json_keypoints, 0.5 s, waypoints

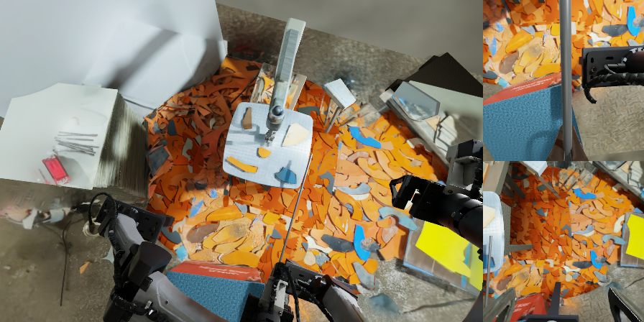R 279 -350 200, 46 1 -89, 2 -100 0, 93. L -43 -155 29, 20 -10 -98, -2 -99 10, 4. Camera 109 -34 655, 25 8 -97, 32 -95 0
{"right": {"points": [223.9, -351.7, 307.1, 277.8, -293.5, 200.7, 280.1, -406.7, 200.3]}, "left": {"points": [-66.6, -143.0, 146.2, -43.4, -167.2, 30.4, -43.0, -143.6, 28.0]}}

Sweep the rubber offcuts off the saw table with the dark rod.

{"right": {"points": [223.9, -351.6, 307.1, 277.7, -293.5, 200.7, 280.1, -406.6, 200.3]}, "left": {"points": [-66.7, -148.0, 130.6, -43.4, -167.6, 14.1, -43.0, -147.7, 12.5]}}
